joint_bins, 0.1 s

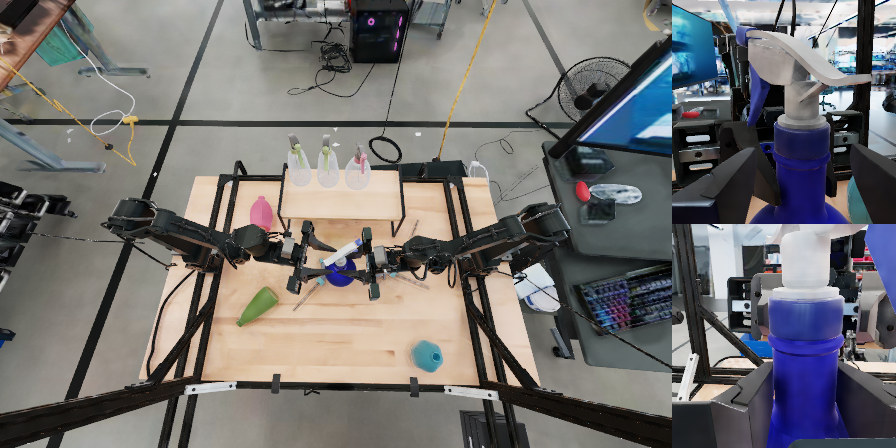R joints 12 88 43 47 6 0, -69 1 273, -9 100 1, 100 8 1, 29. L joints -6 82 37 52 2 1, -65 27 300, -16 -98 13, -99 16 -1, 48. Camera -253 8 928, 42 1 -91, 1 -100 0

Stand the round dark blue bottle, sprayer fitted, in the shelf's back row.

139 132 132 127 158 127 0 115 132 132 130 97 133 153
